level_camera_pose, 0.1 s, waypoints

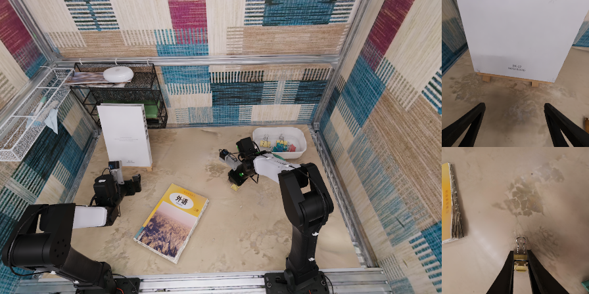R 33 831 512, -40 88 26, 64 6 77, 19. L -403 803 499, -6 47 88, 99 -4 9, 89. Camera 884, -2 77 63, 100 2 0
R508708378460588526564506577019 L399701375494547588599496509089

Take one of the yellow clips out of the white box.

R508708379460587529564504577000
